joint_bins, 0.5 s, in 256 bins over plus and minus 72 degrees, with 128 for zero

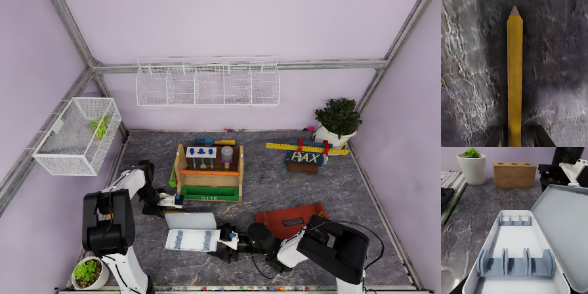R joints 57 114 32 65 -25 -9, 182 102 59, 13 96 -25, 99 -12 7, 67. L joints 7 110 71 -58 11 99, 312 308 15, -10 -20 -97, -100 4 9, 26. Camera -60 60 872, 64 1 -77, 0 -100 -2

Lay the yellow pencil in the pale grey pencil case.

128 128 128 128 128 128 142 128 128 128 129 128 128 0
